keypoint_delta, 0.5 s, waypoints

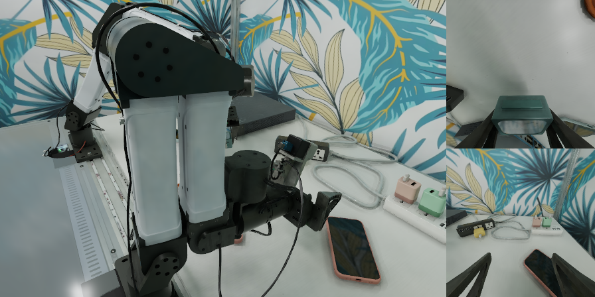R 175 317 436, 83 7 56, 56 -1 -83, 93. L -5 363 704, 10 99 11, -99 11 -6, 61. Camera 432, 0 48 88, 100 0 0

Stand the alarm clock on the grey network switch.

L483493553617488462524477485
